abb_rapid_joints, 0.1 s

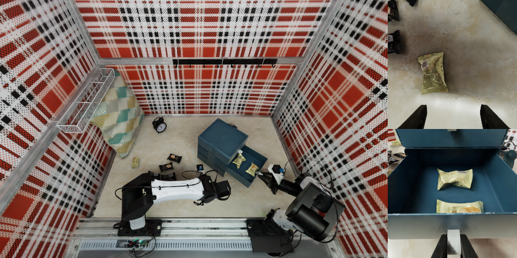R joints -45 77 32 -57 -67 -102, 218 -301 112, 61 70 -37, 75 -66 -1, 13. L joints -74 101 72 -61 -29 -80, 163 24 89, 47 13 -88, 11 -99 -8, 61. Camera -120 49 895, 64 0 -77, 0 -100 0
T_ROB_R: MoveAbsJ [-44.5,76.9,32.1,-56.7,-67.4,-101.6], vmax, fine, tool0;
T_ROB_R: g_MoveTo 13.2;
T_ROB_L: MoveAbsJ [-74.4,101.2,71.7,-60.8,-29.1,-79.7], vmax, fine, tool0;
T_ROB_L: g_MoveTo 61.2;

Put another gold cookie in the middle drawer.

T_ROB_R: g_MoveTo 0.0;
T_ROB_L: MoveAbsJ [-73.0,96.5,68.3,-59.7,-30.3,-86.2], vmax, fine, tool0;
T_ROB_L: g_MoveTo 61.9;
